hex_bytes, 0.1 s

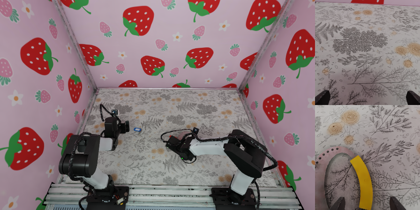R 184 842 399, 35 72 60, 88 -2 -48, 53. L -246 811 535, -1 52 86, 100 -2 2, 90. Camera 880, -1 77 64, 100 1 0

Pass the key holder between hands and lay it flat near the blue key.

7F580281F8008008006C2800800800800800800000
